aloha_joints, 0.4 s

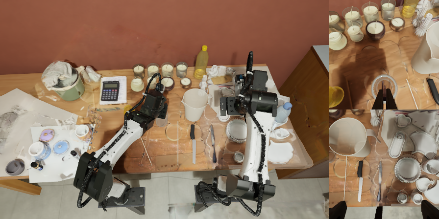R joints -13 76 98 -84 -6 -11, 271 -266 319, 47 -1 -88, -2 -100 0, 94. L joints -30 82 63 -21 -9 -7, 372 30 209, 73 -24 -64, -32 -95 -1, 4. Camera -139 13 1000, 52 0 -85, -4 -100 -2
[-0.532, 1.430, 1.091, -0.369, -0.157, -0.131, 0.05, -0.229, 1.330, 1.714, -1.472, -0.104, -0.185, 1.00]

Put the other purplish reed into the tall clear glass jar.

[-0.523, 1.442, 0.977, -0.205, -0.151, -0.124, 0.00, -0.229, 1.330, 1.714, -1.472, -0.104, -0.185, 1.00]
